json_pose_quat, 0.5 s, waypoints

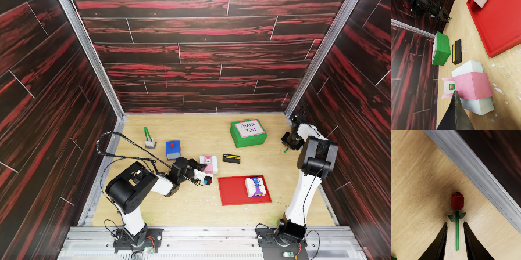R 460 -488 14, 19 -19 -96, -71 -70 0, 31. L 310 11 70, 55 -75 -37, -48 7 -87, 0. Camera -123 50 883, 64 1 -77, 0 -100 -1
{"right": {"position": [0.460, -0.488, 0.014], "rotation": [0.050, 0.914, -0.382, 0.124], "gripper": 0.031}, "left": {"position": [0.310, 0.011, 0.070], "rotation": [0.080, -0.393, 0.728, -0.556], "gripper": 0.000}}

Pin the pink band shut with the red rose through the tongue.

{"right": {"position": [0.459, -0.488, 0.014], "rotation": [0.050, 0.915, -0.382, 0.121], "gripper": 0.030}, "left": {"position": [0.312, 0.009, 0.072], "rotation": [0.079, -0.393, 0.725, -0.560]}}
